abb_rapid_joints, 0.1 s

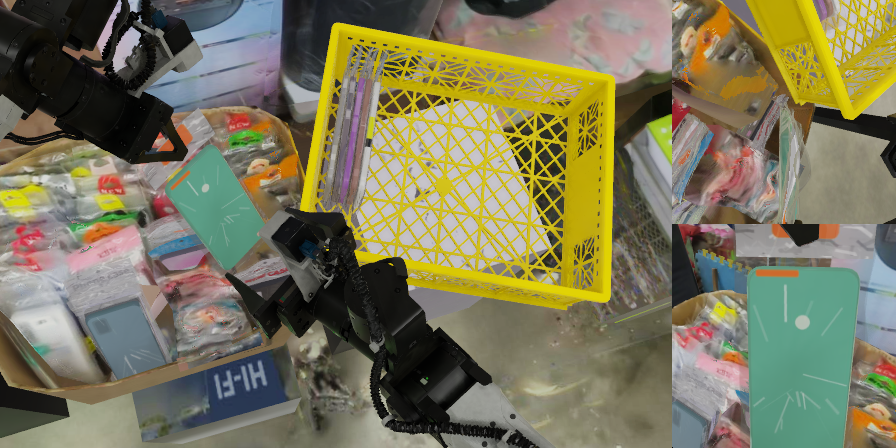R joints 39 60 28 13 -9 -3, 259 -67 183, 63 71 -33, 75 -66 0, 94. L joints -27 122 131 -85 33 4, 357 29 225, -7 -58 -81, -55 -66 52, 1. Camera 51 -79 928, 30 -8 -95, -3 -100 8
T_ROB_R: MoveAbsJ [38.9,60.3,28.1,12.7,-9.0,-2.7], vmax, fine, tool0;
T_ROB_R: g_MoveTo 94.0;
T_ROB_L: MoveAbsJ [-26.6,122.4,131.2,-84.9,33.4,3.9], vmax, fine, tool0;
T_ROB_L: g_MoveTo 0.6;

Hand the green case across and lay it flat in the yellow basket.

T_ROB_L: MoveAbsJ [-26.8,121.1,131.4,-84.6,35.4,3.1], vmax, fine, tool0;
T_ROB_L: g_MoveTo 0.0;
